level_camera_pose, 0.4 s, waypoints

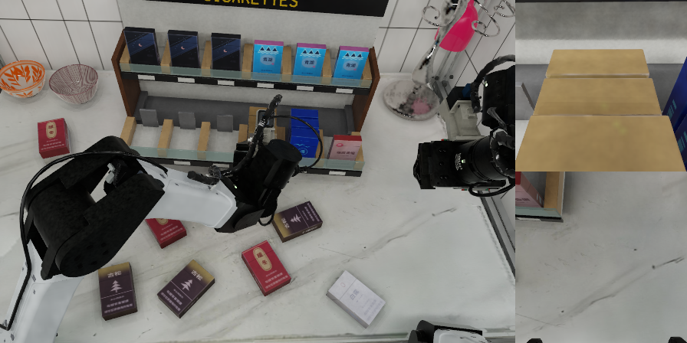R 318 522 399, -1 86 50, 100 -1 3, 68. L 39 640 538, 4 34 94, 100 1 -4, 49. Camera 742, 4 80 59, 100 -5 0
R580630350499586550600499503068 L510660384504534594600501496049

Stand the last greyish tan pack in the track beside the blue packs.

L511660385504535593600500496039
